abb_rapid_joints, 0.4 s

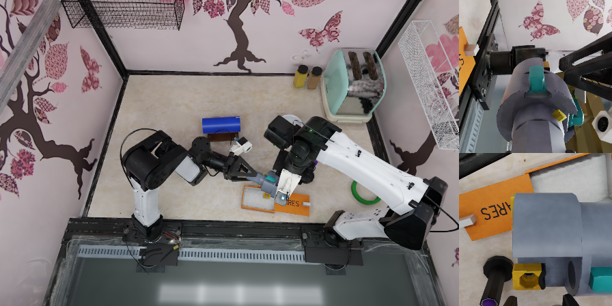R joints 50 78 75 -85 -1 -108, 146 -135 189, 1 2 -100, 40 91 2, 30. L joints -38 112 32 85 75 -93, 165 -31 146, -39 -92 0, -3 2 100, 34. Camera -130 20 875, 46 3 -89, 3 -100 -2
T_ROB_R: MoveAbsJ [50.3,78.5,74.9,-84.9,-0.6,-107.7], vmax, fine, tool0;
T_ROB_R: g_MoveTo 29.9;
T_ROB_L: MoveAbsJ [-37.5,111.8,31.6,85.4,74.6,-93.3], vmax, fine, tool0;
T_ROB_L: g_MoveTo 33.8;

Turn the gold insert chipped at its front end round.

T_ROB_R: MoveAbsJ [50.2,78.9,76.8,-87.7,-0.7,-107.9], vmax, fine, tool0;
T_ROB_R: g_MoveTo 28.7;
T_ROB_L: MoveAbsJ [-37.5,112.0,31.4,84.1,74.7,-93.1], vmax, fine, tool0;
T_ROB_L: g_MoveTo 0.0;
